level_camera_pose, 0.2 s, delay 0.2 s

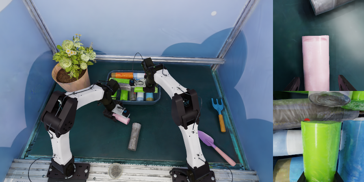R 55 791 561, -16 96 24, 4 -24 97, 36. L -116 836 395, 31 94 -16, -50 2 -87, 61. Camera 870, -1 82 57, 100 1 0
R514698390484596524504476597036 L471709349531594484450502413061

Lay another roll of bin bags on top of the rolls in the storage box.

R513699394484595528505472596025 L471711349530594484452501412028
